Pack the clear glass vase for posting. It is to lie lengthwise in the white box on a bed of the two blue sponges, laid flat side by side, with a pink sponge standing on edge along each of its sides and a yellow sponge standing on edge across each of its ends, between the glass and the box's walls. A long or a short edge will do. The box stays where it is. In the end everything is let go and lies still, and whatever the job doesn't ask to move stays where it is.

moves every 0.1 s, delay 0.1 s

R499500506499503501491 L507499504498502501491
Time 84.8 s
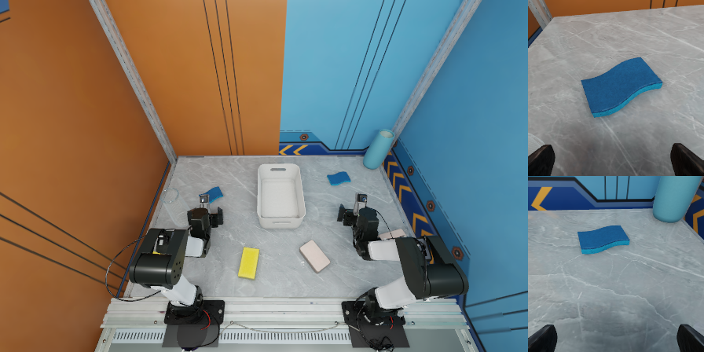C551 R595705374514540591599494487094 L436710375486545588599509511094

R499501512498506502491 L514499508495505502491
R499500525495512504494 L525496518491510504495
R498497537494517506500 L534490527489514505500
R500496530496516505500 L528490523491512505500
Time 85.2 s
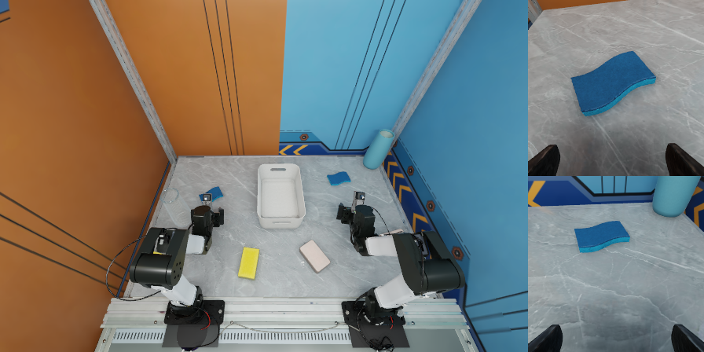C551 R593706378517544588598495483086 L439711377489550586599511507086

R502502528494519506500 L525496518487515505500
R504509527490522507500 L523504515483517506500
R502507537489525508500 L522502520481521506500
R501504540489527508500 L519501523481523506500
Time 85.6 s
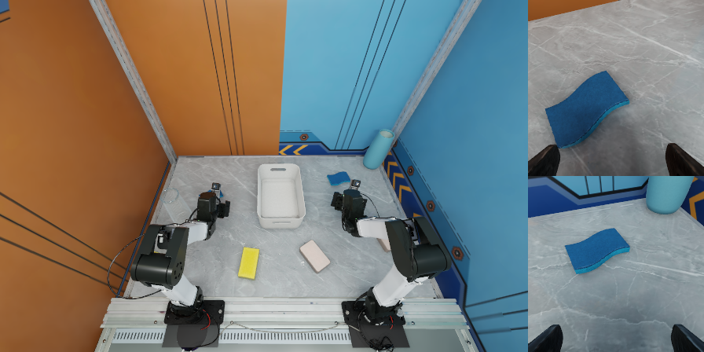C551 R592705390528550582595500468085 L446707385497558581598516493086

R503506536488528508500 L513504518479524506500
R504511532486528508500 L507506515478525506500
R505514528485528507500 L502506513478525506500
R504514526484528507500 L501505511478526505500
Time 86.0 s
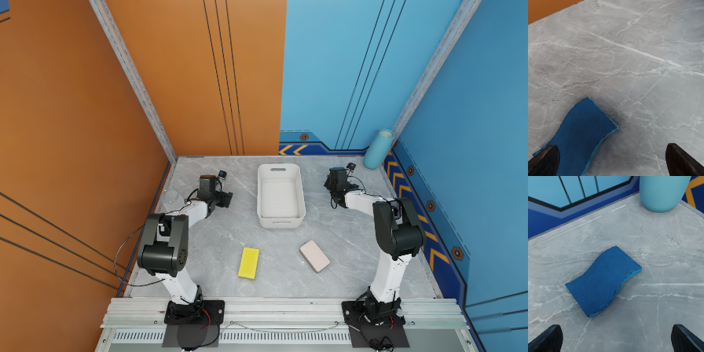C551 R590704406538557572586506450085 L449705394508569572595518473086

R503513523484527506500 L500505509478527504500
R503512518484525505500 L499505505479526503500
R504512504486520503500 L500506498483521502500
R505512494486517501500 L498507495483522501500
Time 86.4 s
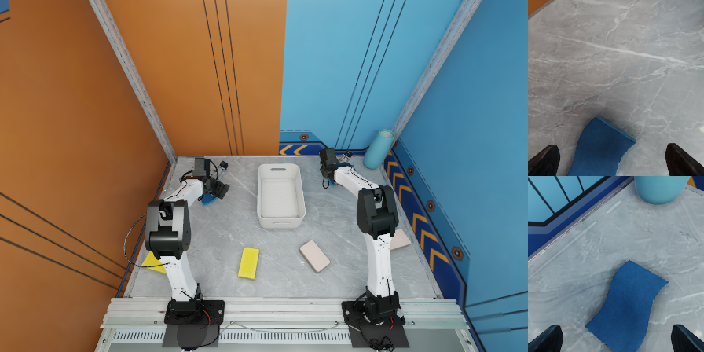C551 R589705423547569556570510429085 L447704402518581555584517448086

R506511490487514499500 L496507495482523500500
R506507492490511498500 L496504498486519499500
R506507488492507497500 L494505493487517498500
R507505485492505496500 L496506487488516497500
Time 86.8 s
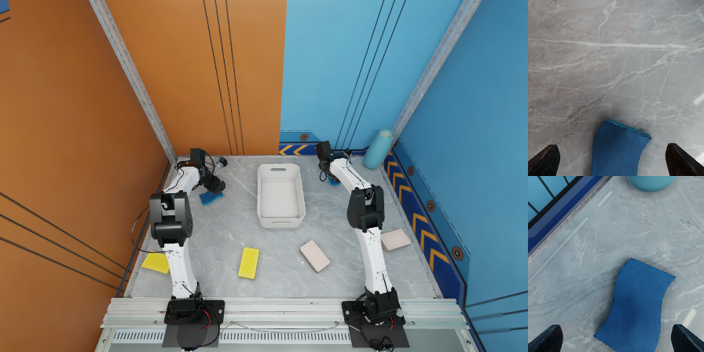C551 R588707425549574545561507421085 L444705405524588542574512433086

R506503488495503496500 L497505491489516497500
R505501492497503496500 L496505492491514497500
R505501494497502496500 L499504490492512496500
R504501494497502496500 L500503489493511496500
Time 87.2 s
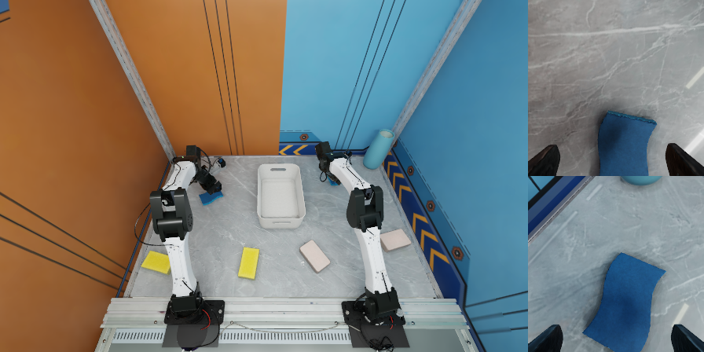C551 R589708423551576541560504420085 L441706405528591532565507424086

R503500497498501497500 L499502490494510495500
L497503492494510495500
L498503493495507495500
R499499501 L502502493495505495500
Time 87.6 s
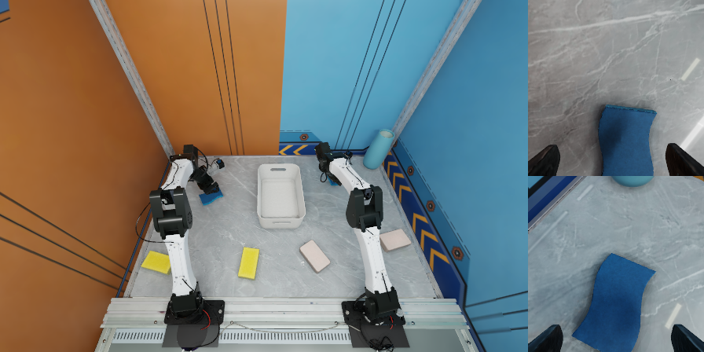C551 R590708421553575539558500419085 L439706405530591527559505420086

R498499501 L505501491496504495500
R498500501 L507499494497503495500
L506499495497503496500
L506499495497502496500
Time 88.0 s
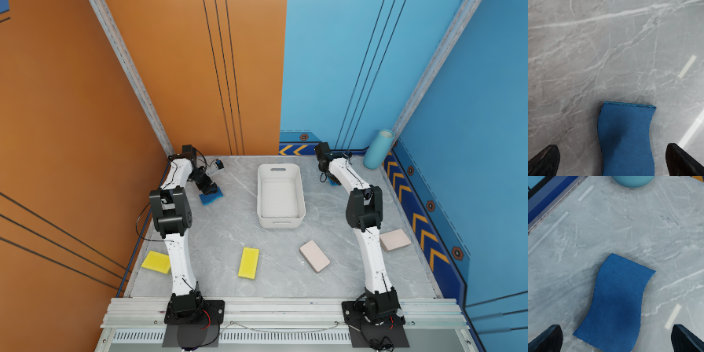C551 R590708421554575539559500419085 L438707404532592525557502418086

L505500496498502496500
L503501496498501497500
L501502498
hold
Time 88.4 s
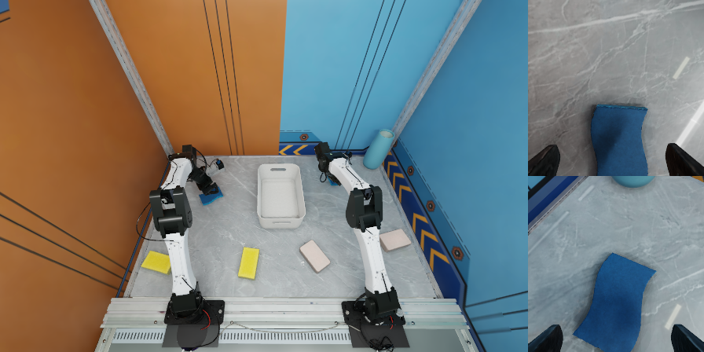C551 R590708421554575539559500419085 L440707403535591522555499417086

hold
hold
L499498501
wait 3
L501504501
L501510501
